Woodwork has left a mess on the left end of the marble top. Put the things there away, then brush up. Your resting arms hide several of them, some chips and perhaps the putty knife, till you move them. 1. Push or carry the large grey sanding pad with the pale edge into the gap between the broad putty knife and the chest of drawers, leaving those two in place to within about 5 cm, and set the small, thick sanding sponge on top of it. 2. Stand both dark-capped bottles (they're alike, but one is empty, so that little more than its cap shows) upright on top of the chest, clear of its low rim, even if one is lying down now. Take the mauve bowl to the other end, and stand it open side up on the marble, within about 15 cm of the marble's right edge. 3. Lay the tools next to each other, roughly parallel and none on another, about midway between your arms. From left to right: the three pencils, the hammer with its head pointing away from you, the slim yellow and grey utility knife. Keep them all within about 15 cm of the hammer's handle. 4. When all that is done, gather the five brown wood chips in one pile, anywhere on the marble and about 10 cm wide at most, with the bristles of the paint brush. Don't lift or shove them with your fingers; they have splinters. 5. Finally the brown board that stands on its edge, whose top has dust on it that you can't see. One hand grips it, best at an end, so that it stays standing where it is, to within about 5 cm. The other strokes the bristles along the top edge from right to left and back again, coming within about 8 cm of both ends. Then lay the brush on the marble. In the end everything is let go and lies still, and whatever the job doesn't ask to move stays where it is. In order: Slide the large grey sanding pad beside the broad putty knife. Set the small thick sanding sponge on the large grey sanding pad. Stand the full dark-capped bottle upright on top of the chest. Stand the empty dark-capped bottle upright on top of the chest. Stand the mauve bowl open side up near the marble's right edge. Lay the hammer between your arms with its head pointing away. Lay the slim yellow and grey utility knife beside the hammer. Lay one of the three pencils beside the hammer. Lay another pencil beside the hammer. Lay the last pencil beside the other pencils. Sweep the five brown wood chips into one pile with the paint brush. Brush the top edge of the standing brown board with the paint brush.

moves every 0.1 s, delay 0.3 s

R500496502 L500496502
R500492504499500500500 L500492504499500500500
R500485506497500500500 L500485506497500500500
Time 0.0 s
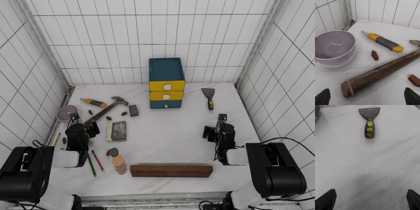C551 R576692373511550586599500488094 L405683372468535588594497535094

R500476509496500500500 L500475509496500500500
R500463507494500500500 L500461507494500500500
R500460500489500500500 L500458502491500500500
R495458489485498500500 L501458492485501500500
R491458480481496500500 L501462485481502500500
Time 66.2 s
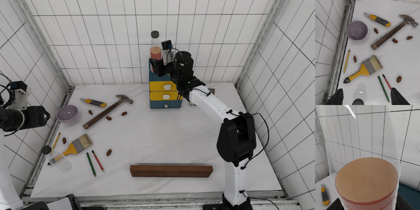C551 R497613428449502586586500551055 L391625336485579560596497528060

R519514528498512500490 L482519478487484499500
R518505514497509499490 L487519481487488499500
R517492502498506500490 L489518483488491499500
R516494499498505499490 L490518483488492500500
R514498499499504499490 L491518483488492500500
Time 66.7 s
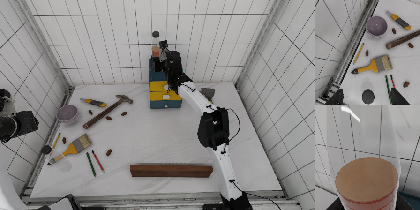C551 R498627443462508592592501538055 L386626332477579556591497542060

R513503499499504499490 L491517484488493500500
R513506499499504499490 L491517485488493500500
R513510499498504498490 L491517485488493499500
R512509500498504498490 L491517485488493499500
R512509501497504497490 L491517486488493499500
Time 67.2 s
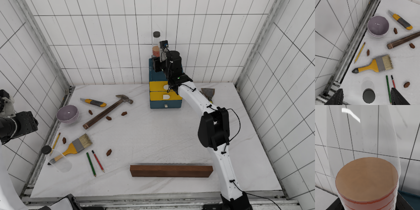C551 R499628443462507592593502538054 L386626332476579556590497543060

R512509501496504497490 L491517486488493499500
R512510501496504497490 L491517486488493499500
R512509501496504497490 L491517486488493499500
R512510501496504497490 L491517485488494500500
R512509501496504497490 L492516487489494500500
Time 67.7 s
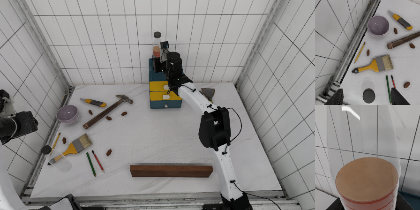C551 R499627443463505593593502537054 L386626332476579556590497543060

R512509501496504497490 L492515488490495500500
R512510501496504497490 L492514489490495499500
R512509501496504497490 L493514489490495499500
R512510501496504497490 L493514489490495499500
R512510501495504497490 L493513490491495500500
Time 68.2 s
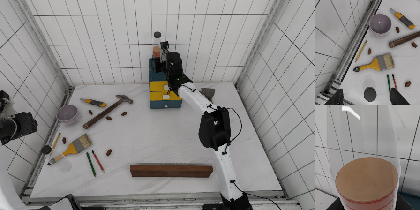C551 R499627443463505593593502537054 L386627331475580554590498544060

R511510501495504497490 L493513490491495500500
R511509501496504497490 L493513490491495500500
R512509501496504497490 L493513490491496500500
R512510502495504497490 L493513490491496500500
R512509501496504497490 L493513491491496500500
R512509501496504497490 L493513490491496500500
R512510501496504497490 L493513490491496500500
R512510501496504497490 L493513490491496500500
R512510501495504497490 L493513490491496500500
R512510501495504496490 L493513490491496500500
R512509501495504496490 L494512492492496500500
R512509501495504497490 L495509494494497500500
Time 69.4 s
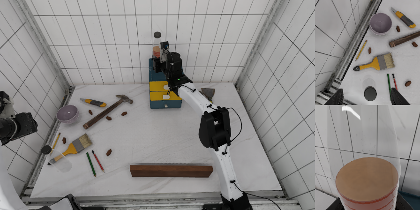C551 R499627442463505593593502537054 L386627330475581552589498545060

R512509501495504497490 L497506496496498500500
R512509501495504497490 L499503497
R512510501495504496490 L499502498
R512509501495504496490 L499502499
R512509501495504497490
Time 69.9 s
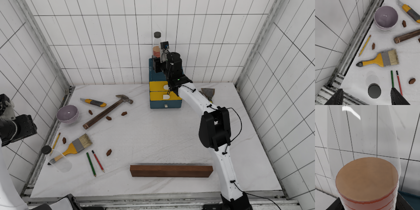C551 R499627442463505593593502537054 L384629329474584548588501547060

R512510501495504497490
R512511502495504496490
R511512503495504496490
R511511502495504496531
R511509502495503497531
R514505495495504497527
R515499488498503498500
R518491474499503498500
